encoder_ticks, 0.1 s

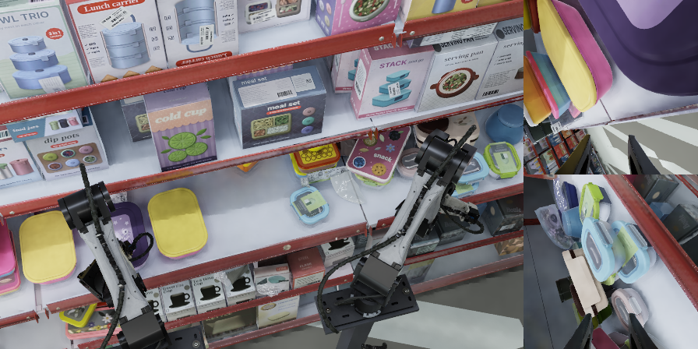R joints -48 140 36 72 1 91, 279 -551 123, 54 -65 -54, -34 42 -84, 34. L joints 13 146 21 76 -28 67, 269 371 79, 46 58 -67, -48 -46 -74, 35. Camera -423 113 1562, 50 -13 -85, -25 -97 0
1498,3641,2456,2867,2064,3088,34,2191,3714,2290,2915,1729,2811,35

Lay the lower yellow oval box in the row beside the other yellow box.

1505,3673,2488,2850,2133,3122,34,2218,3717,2305,2964,1806,2851,36
